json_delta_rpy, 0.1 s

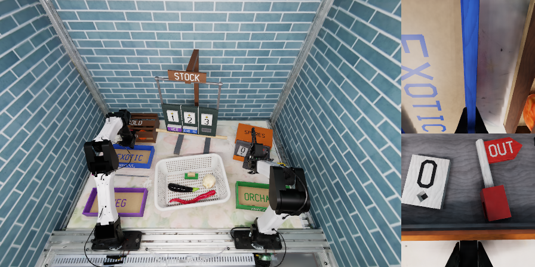R 372 -347 32, 51 -15 -85, -28 -96 0, 18. L 476 348 58, 1 -1 -100, 100 -6 1, 6. Camera -126 -51 893, 64 -1 -76, -1 -100 1

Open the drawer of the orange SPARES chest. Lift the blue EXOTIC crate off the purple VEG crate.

{"right": {"grip": 0.00}, "left": {"position": {"x": 0.0, "y": 0.5, "z": -0.3}, "grip": 0.00}}
